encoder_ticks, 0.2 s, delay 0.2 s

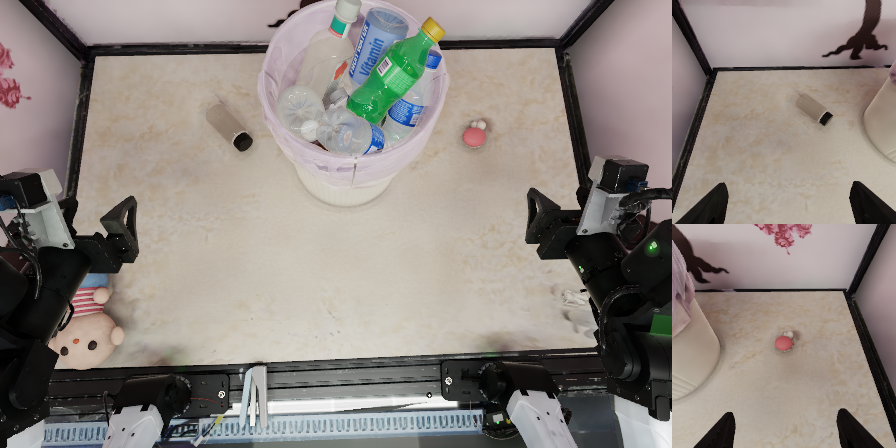R joints -4 50 53 -33 -6 -4, 296 -326 266, 86 -1 -50, 0 -100 0, 68. L joints 5 52 57 -36 7 3, 298 309 283, 86 -4 -50, -4 -100 1, 79. Camera 155 -2 759, 22 -1 -98, -4 -100 1
1997,2612,2647,1670,1977,2005,68,2109,2635,2699,1637,2131,2083,79

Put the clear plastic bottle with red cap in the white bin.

1997,2612,2647,1670,1977,2005,67,2141,2611,2648,1665,2132,2089,80
